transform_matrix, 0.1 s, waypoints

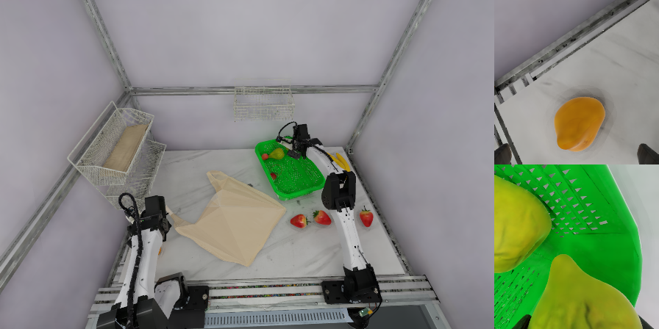R 662 -208 100, 69 -5 -72, 63 -43 64, 66. L 181 436 123, 18 56 -81, 83 -52 -18, 92. Camera -123 75 860, 66 -2 -75, -3 -100 0
right matrix: 0.340 0.635 0.694 0.662 0.902 -0.430 -0.049 -0.208 0.267 0.642 -0.718 0.100; gripper: 0.066
left matrix: 0.521 0.835 0.179 0.181 0.644 -0.522 0.560 0.436 0.561 -0.176 -0.809 0.123; gripper: 0.092

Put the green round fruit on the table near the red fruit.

right matrix: 0.322 0.592 0.739 0.655 0.899 -0.436 -0.042 -0.199 0.297 0.678 -0.673 0.149; gripper: 0.060
left matrix: 0.528 0.830 0.180 0.180 0.645 -0.530 0.552 0.436 0.553 -0.175 -0.814 0.123
